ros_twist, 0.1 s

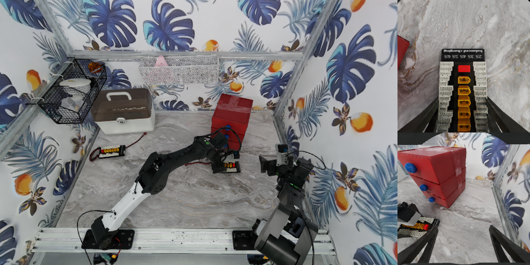R 317 -396 151, 91 16 -38, 17 -99 0, 92. L 339 -195 16, 3 -48 -87, -100 -5 -1, 70. Camera -120 -64 872, 63 0 -78, 0 -100 0

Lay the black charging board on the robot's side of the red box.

right_twist: {linear: {x: 0.000, y: 0.000, z: 0.000}, angular: {x: 0.00, y: 0.00, z: 0.00}}
right_gripper: {position: 0.093}
left_twist: {linear: {x: 0.000, y: 0.000, z: 0.000}, angular: {x: 0.03, y: 0.04, z: -0.02}}
left_gripper: {position: 0.029}
